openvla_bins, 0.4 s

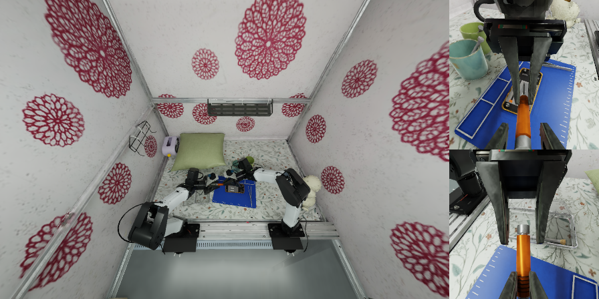R 0 225 830, -89 44 14, -26 -71 65, 13. L -45 228 814, 87 11 48, 26 72 -64, 34. Camera 887, 1 -66 -75

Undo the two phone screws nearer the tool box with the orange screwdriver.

128 128 128 128 128 128 0 128 128 128 128 128 129 0
